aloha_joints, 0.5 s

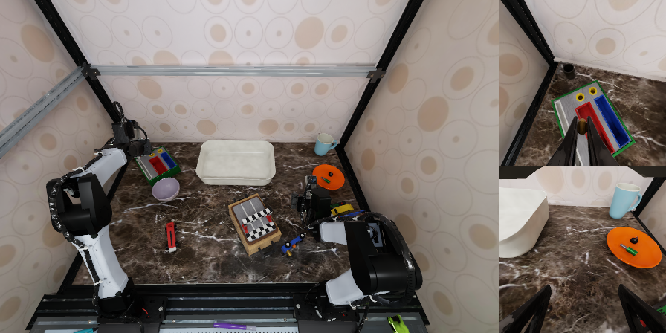R joints 3 91 25 36 4 -2, 389 -301 71, 87 -4 -50, -1 -100 6, 92. L joints 9 122 99 -17 -4 -2, 584 406 154, 74 18 -65, 23 -97 -1, 14. Camera -58 -53 795, 64 -2 -77, -1 -100 1
[0.163, 2.127, 1.719, -0.297, -0.067, -0.038, 0.15, 0.060, 1.585, 0.442, 0.621, 0.071, -0.032, 1.00]

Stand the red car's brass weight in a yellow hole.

[0.198, 2.355, 1.956, -0.289, 0.015, 0.029, 0.00, 0.060, 1.585, 0.442, 0.621, 0.071, -0.032, 1.00]
